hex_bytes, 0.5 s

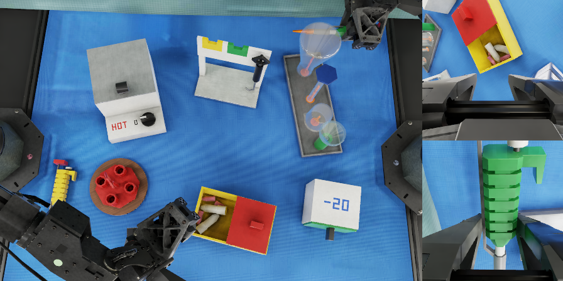R 310 752 469, -12 99 5, -3 5 -100, 25. L -44 679 37, 42 86 30, -60 51 -62, 43. Camera 819, 1 96 27, 100 -1 0

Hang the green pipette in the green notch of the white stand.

75F7B0477A3C6E6741FF06636626C78EA8D0A99591
